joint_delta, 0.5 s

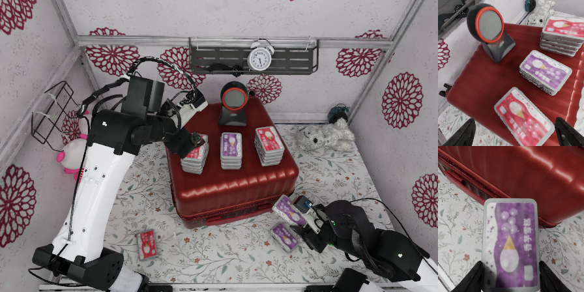R joints 45 38 45 -52 7 -8, 164 -164 207, 60 42 -68, 71 -68 21, 60. L joints -19 89 117 -72 16 30, 327 141 400, 58 -50 -65, -76 -62 -21, 86. Camera -121 77 879, 64 -2 -77, -1 -100 1

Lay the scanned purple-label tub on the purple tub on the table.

R437499256673435614489 L384534550342239057502
